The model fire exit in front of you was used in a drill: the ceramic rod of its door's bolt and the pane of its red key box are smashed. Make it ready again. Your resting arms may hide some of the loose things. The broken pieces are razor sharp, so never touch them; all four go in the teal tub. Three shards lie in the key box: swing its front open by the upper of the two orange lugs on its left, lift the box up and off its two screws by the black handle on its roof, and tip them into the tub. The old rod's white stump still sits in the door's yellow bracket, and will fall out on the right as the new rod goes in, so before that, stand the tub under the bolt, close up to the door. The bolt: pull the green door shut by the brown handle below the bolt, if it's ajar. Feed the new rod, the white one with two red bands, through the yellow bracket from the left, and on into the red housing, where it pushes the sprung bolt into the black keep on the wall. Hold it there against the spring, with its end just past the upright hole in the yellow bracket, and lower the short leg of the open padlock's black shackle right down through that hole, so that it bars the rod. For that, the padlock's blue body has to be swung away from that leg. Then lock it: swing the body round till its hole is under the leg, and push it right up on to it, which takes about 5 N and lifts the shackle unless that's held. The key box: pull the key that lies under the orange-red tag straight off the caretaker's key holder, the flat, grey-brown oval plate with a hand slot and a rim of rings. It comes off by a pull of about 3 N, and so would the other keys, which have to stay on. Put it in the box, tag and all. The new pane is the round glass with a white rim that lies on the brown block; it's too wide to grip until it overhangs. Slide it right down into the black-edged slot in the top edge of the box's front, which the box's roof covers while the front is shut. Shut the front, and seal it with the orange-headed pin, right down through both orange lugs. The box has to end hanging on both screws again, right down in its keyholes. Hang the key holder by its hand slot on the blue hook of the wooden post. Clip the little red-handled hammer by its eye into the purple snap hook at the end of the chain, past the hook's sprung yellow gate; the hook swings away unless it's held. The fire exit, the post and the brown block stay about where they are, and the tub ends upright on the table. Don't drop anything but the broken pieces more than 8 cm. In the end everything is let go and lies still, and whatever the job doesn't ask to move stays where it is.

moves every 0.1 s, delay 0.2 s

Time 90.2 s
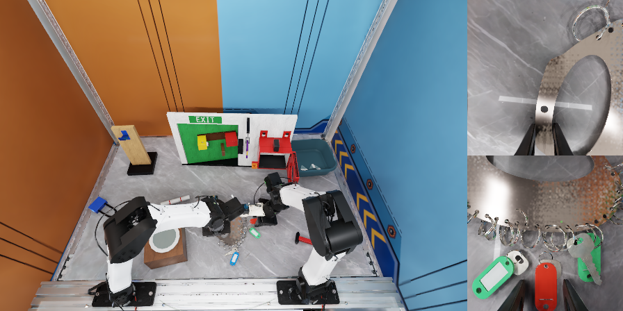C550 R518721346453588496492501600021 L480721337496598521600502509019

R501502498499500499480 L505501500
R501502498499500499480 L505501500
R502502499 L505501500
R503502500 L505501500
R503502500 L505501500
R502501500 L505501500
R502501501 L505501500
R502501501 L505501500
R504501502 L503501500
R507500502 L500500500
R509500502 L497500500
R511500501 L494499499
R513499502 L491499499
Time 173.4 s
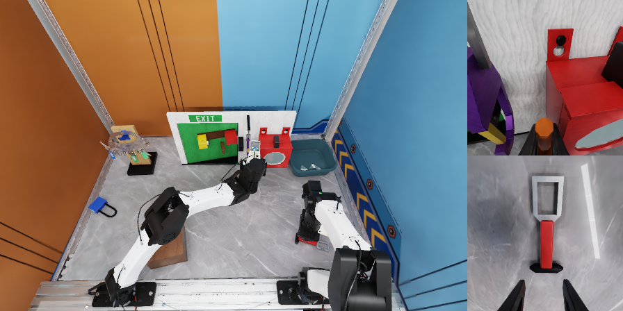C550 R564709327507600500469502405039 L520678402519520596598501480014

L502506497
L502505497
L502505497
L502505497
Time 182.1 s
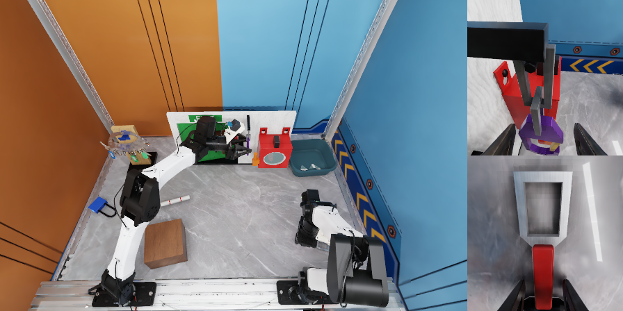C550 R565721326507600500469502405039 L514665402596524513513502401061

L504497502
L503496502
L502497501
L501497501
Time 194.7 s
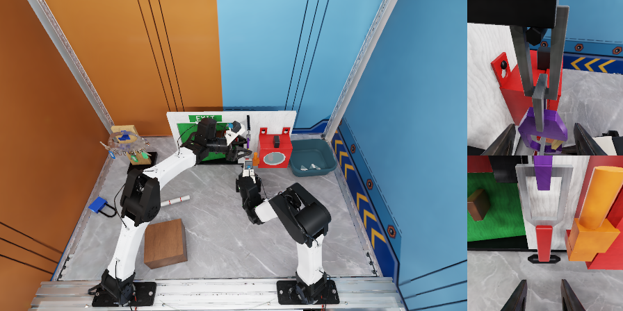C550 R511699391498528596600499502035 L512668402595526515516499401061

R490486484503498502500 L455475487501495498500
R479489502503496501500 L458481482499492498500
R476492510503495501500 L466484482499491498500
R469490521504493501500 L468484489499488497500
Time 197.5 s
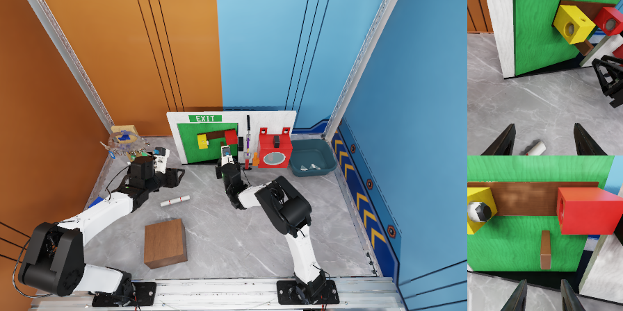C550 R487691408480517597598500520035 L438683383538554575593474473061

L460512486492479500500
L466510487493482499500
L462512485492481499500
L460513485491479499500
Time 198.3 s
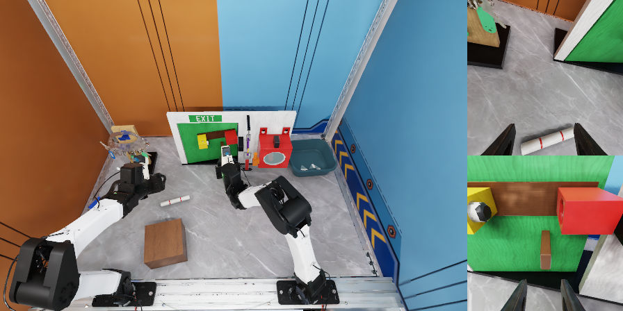C550 R487691408480517597598500520035 L419690377511566575596475508061

L463514483492480500500
L461515481491479500500
L466512484493482500500
L463514482492481500500
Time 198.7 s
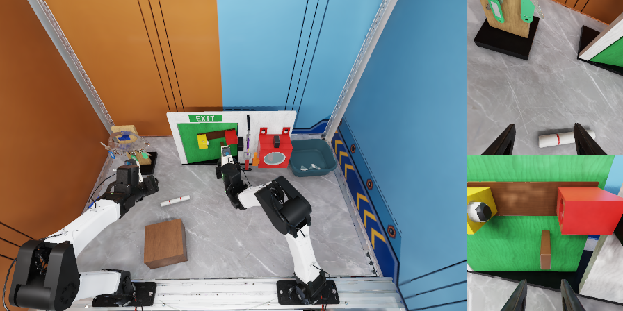C550 R487691408480517597598500520035 L407694374495572569593477529061

L461515481491479500500
L467514483492482500500
L465516483491480500500
L463517483490479501500
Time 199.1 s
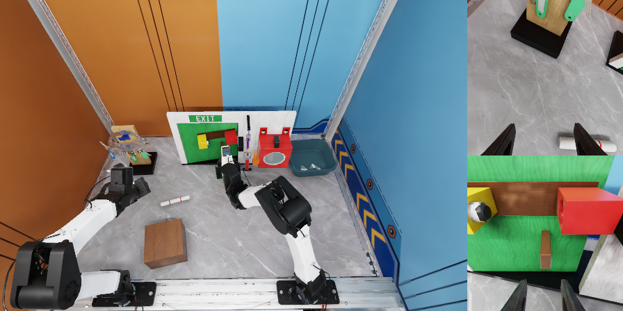C550 R487691408480517597598500520035 L397697370484576563587481546061

L467514485492482501500
L464511485492480501500
L462509485493479501500
L467507488494482501500
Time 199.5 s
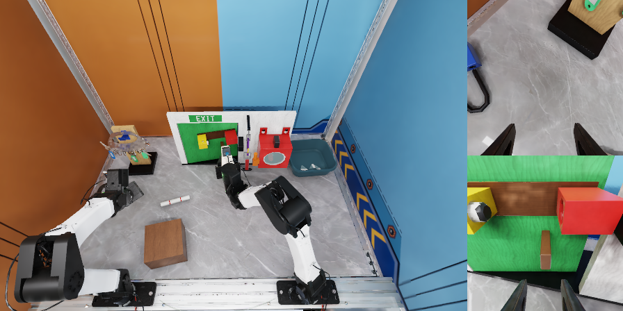C550 R487691408480517597598500520035 L389702366475581553579486559061

L467509486493481501500
L469508486493482501500
L468508486493482501500
L476505487495486501500
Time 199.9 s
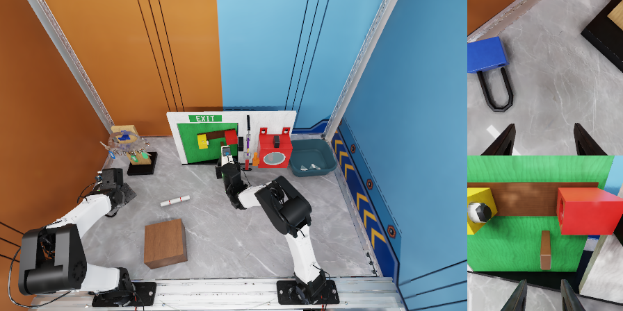C550 R487690408480517597598500520035 L378706363465584542567491574061

L480504488495488501500
L483503489495489501500
L482503490495489501500
L483504489496489501500
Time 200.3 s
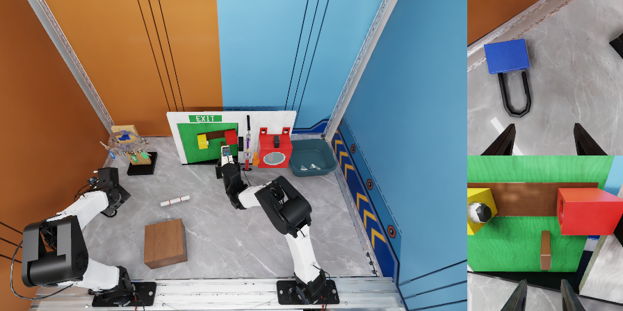C550 R487690408480517597598500520035 L373707362461585535560495580061

L485503488496490501500
L486503489496491501500
L486502490496491501500
L486502490496491502500
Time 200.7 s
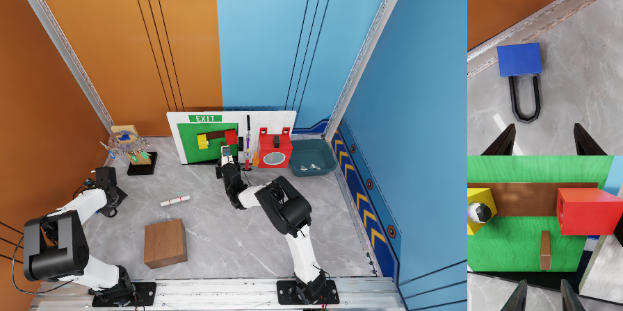C550 R487690408480517597598500520035 L370709360459586530554497584061

L488502490496492501500
L491501491497494501500
L494500492498495501500
L495499492498496501500
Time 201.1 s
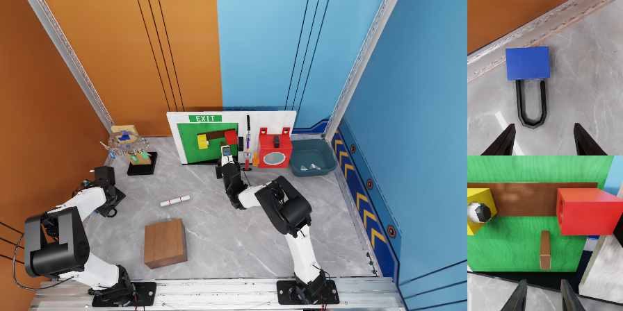C550 R487690408480517597598500520035 L368709360457586527551498586061

L495499492498496501500
L496499492498496501500
L496499493498497501500
L497499495
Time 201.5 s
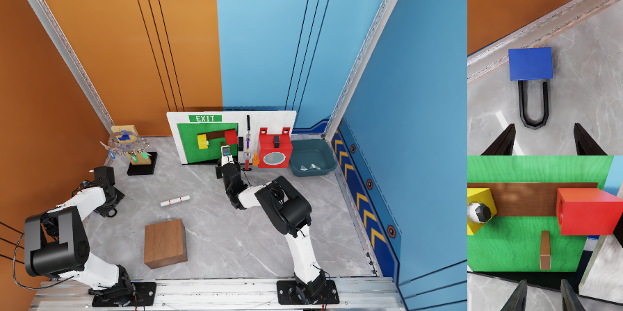C550 R487690408480517597598500520035 L367709359456586525550500587061

L498499498
hold
L500498501
hold
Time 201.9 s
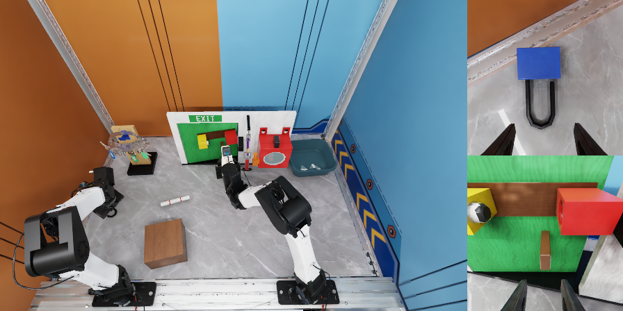C550 R487690408480517597598500520035 L366709358455586524548501588061

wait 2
R499501506 L495507501500499498500
R499502511 L489514502499498496500
R498504516 L486520503499498495500
R498508517 L488525506499499495500
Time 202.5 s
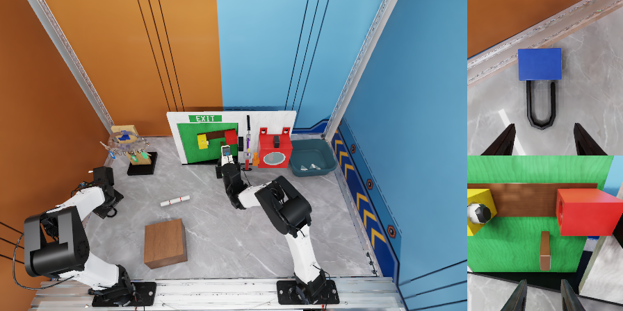C550 R487689410481515597598501519035 L364711357455587521545501589061

R497510511498498499500 L495518508500502496500
R495511510498497498500 L497516510501503497500
R494511509497496498500 L497514511502504498500
R493510508497496498500 L497512510502504499500
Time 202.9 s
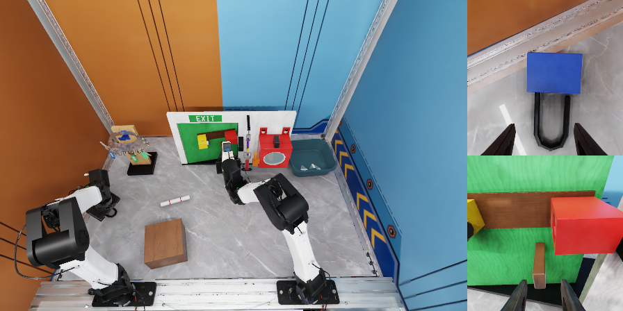C550 R488689414482514597598501518035 L361716357457589518543502590061

R494511508497497498500 L498513509501504499500
R494512507497497498500 L499513508501503499500
R493513508497497497500 L499514506501503498500
R494514508496497497500 L500512505501503498500
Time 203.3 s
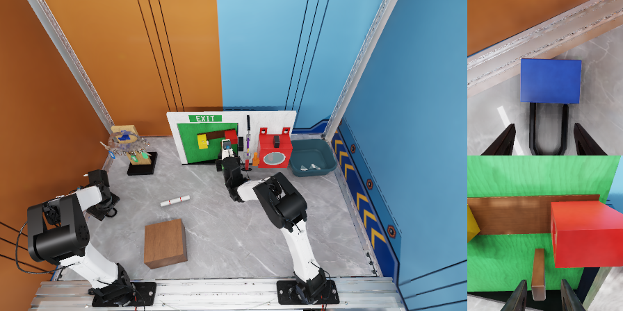C550 R487689417482513598598502518035 L359718359457588519543501590061

R494514508496497497500 L501508504501503498500
R494513508496497498500 L503507503500503499500
R495513505496497498500 L503508502499503498500
R495513503496497497500 L503508501499503498500
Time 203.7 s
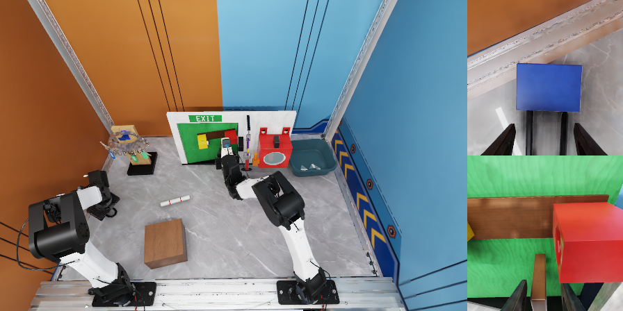C550 R486690420482513598598502518035 L358719359457588520543500590061

R496513500496497497500 L503507502499503498500
R495512500496497498500 L503505502500503499500
R495512499496497498500 L502503501
R496512499496498498500 L502502500
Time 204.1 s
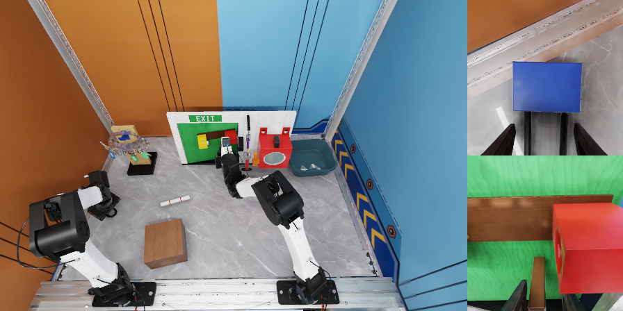C550 R486690421481513597598502518035 L359720360458589521545500589061

R497510499497498498500 L502503498
R498507500 L502503497
R498503500 L501503496
L501502497
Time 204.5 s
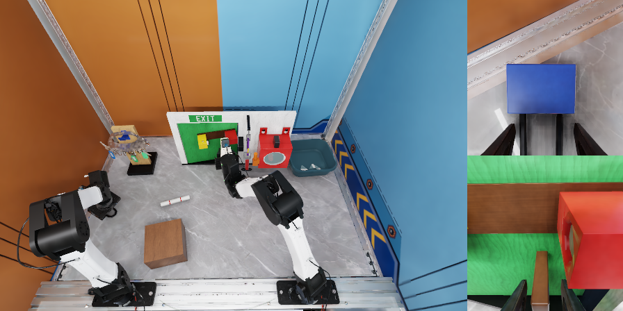C550 R485693421480516597598501520035 L359721360459588522546500589061

L501501498
hold
hold
hold
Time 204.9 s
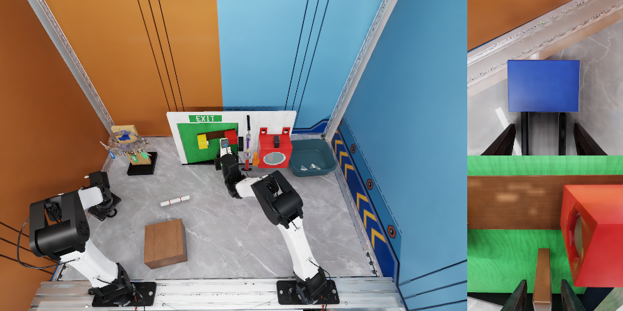C550 R485693421479517596598500521035 L359721360459589521546500589061

R500499500501500500494 L500501500500500500494
R500499500500500500494 L500502500500500500494
R500499500500500500488 L500502500500500500488
R500499500500500500488 L500502500500500500488
R500499500500500500488 L500502500500500500488
R500499500500500500489 L500502500500500499488
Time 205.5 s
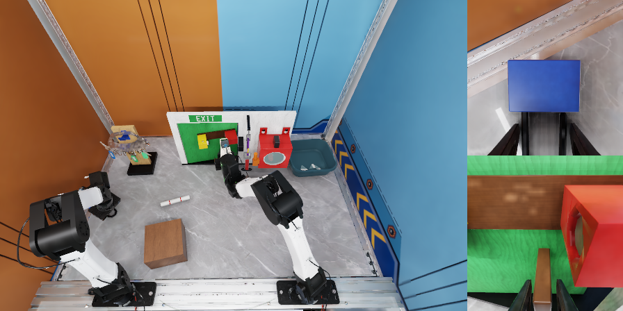C550 R485693421479517596598500521019 L359721360459589521546500589045

R498499493500504501491 L501502500500500499488
R496499485500509501492 L501502500500500499494
R498500482500512501495 L502495500500500499494
R498500478500514501495 L503488501500501499494
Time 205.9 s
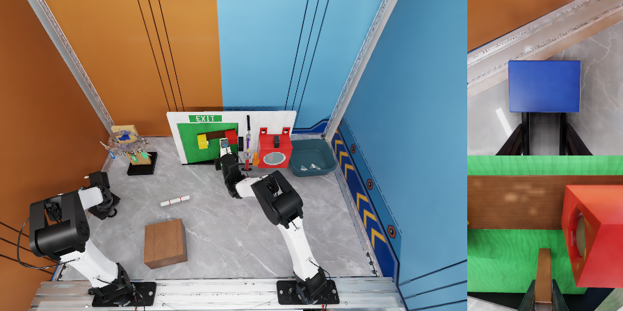C550 R485693420482517597598500518014 L359721360458588521546500589042

R497500477500513501504 L508480499500500499504
R497500478500511501500 L511473498
R497500480499509501500 L512468498
R497500484499506501500 L507469503
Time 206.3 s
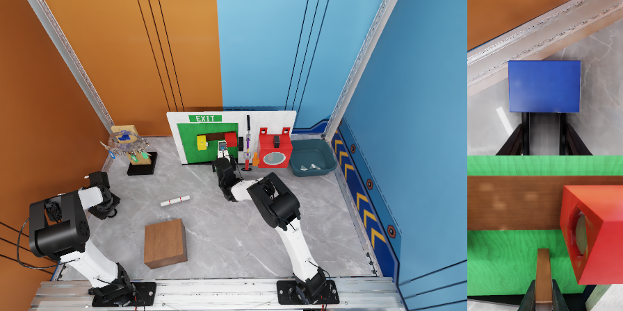C550 R484693417492516598600499508015 L361721358460590519546502589042

R497500486499505501500 L505469506504499502500
R497500487499504501500 L503471505504498502500
R497500487499504501500 L504471505504498502500
R497500488499503501500 L503470506505498503500
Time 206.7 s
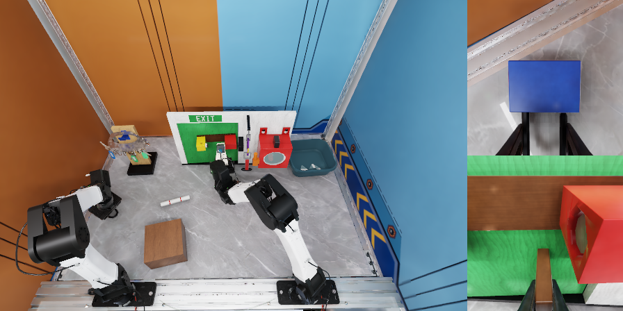C550 R484693415497515599600499503015 L364717357462591518547503588042

R497500489499503501500 L502470506505498503500
R497500489499502501500 L501470506505498503500
R497500489499503501500 L501470506505498503500
R497500489499502501500 L500472506505498504500
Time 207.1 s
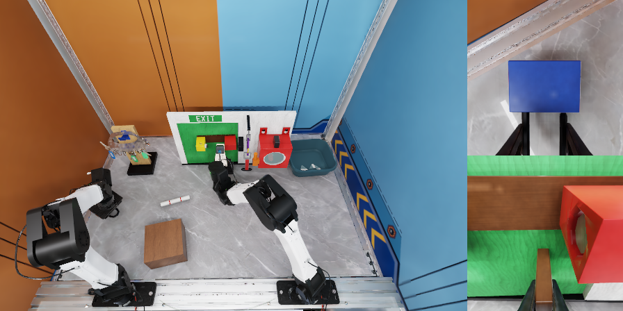C550 R484693414499515599600499501015 L366715356463591518547503588042

R498500490 L499475506505498504500
R498500491 L497477506505498504500
R498500491 L495478507505498504500
R498500491 L495478507505498504500
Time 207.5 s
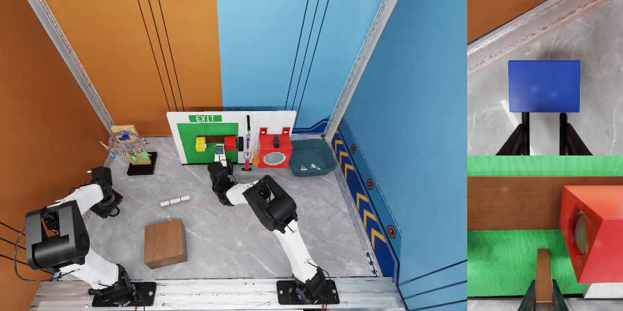C550 R484693413500515599600499500015 L367713356463591518548502588042

R498500492 L495480507505498504500
R498500493 L496488504503498503500
R499500495 L498496500
R499500496
